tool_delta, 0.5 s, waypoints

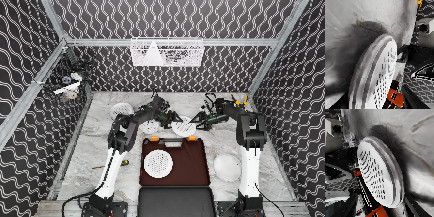R 192 839 568, -86 51 0, 51 86 -4, 70. L 88 839 578, 84 54 -2, 54 -84 1, 70. Camera 879, 0 77 64, 100 0 0

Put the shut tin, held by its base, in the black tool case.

R501497482502500498501 L498510490491501500481
